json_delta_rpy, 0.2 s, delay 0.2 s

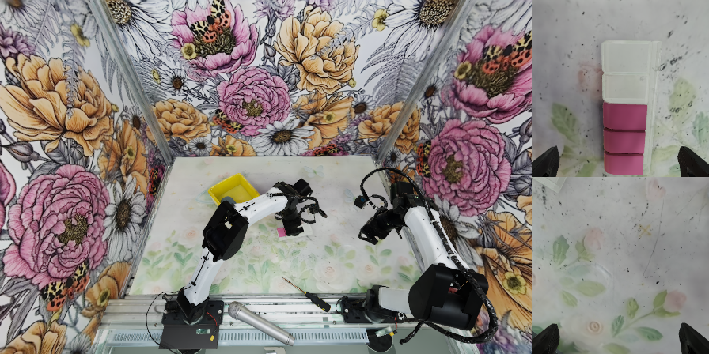R 245 -319 142, 22 21 -95, 68 -73 -1, 93. L 308 -50 63, 5 -19 -98, -98 -21 -1, 92. Camera -138 61 902, 64 0 -77, -1 -100 0

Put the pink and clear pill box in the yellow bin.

{"left": {"position": {"x": -0.1, "y": -0.4, "z": 0.0}, "grip": 1.00}}
